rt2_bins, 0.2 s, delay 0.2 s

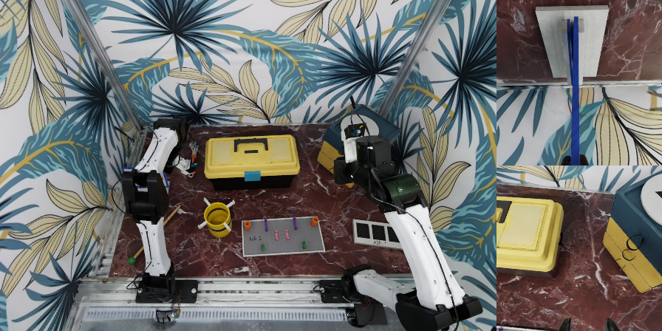R 290 -240 340, 75 11 -65, 15 -99 1, 22. L 394 370 156, -5 59 -81, -100 -4 3, 4. Camera -146 11 974, 56 2 -83, 0 -100 -2

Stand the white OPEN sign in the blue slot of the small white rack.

0 128 128 128 128 128 128 195 128 128 123 128 129 128 255
